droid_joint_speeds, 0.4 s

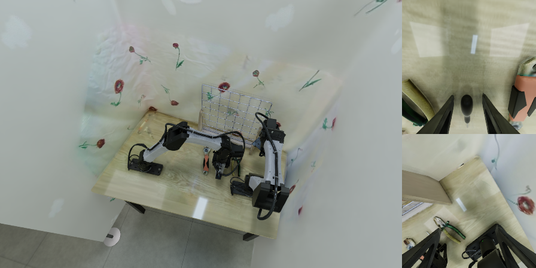R joints 0 52 55 -77 13 39, 164 -346 174, 27 -22 -94, -65 -76 -1, 91. L joints -76 135 108 -65 1 103, 105 -127 14, -2 1 -100, -2 100 1, 45. Camera -369 -120 989, 57 13 -81, 23 -97 0

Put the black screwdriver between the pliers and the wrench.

[0.00, 0.00, 0.00, 0.00, 0.00, 0.00, 0.00, 0.01, -0.04, 0.20, -0.24, 0.00, 0.00, 0.50]
